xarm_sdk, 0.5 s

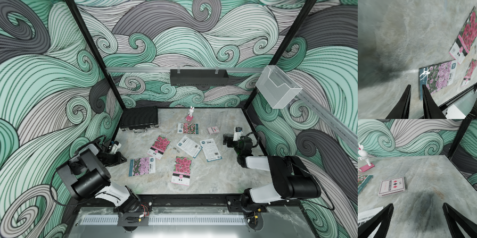R 386 -314 81, 91 -4 -41, -5 -100 1, 90. L 223 416 44, 20 -41 -89, 11 -89 44, 20. Camera -55 60 795, 64 0 -77, 0 -100 0
right.set_servo_cartesian([386.1, -314.4, 80.5, 178.8, -65.5, -1.5])
right.set_gripper_position(850)
left.set_servo_cartesian([222.9, 416.3, 44.2, 153.7, -7.8, 11.1])
left.set_gripper_position(190)

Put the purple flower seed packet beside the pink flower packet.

right.set_servo_cartesian([386.1, -314.4, 80.6, 178.8, -65.6, -1.5])
left.set_servo_cartesian([197.7, 413.5, 44.0, 147.9, -0.7, 8.5])
left.set_gripper_position(185)
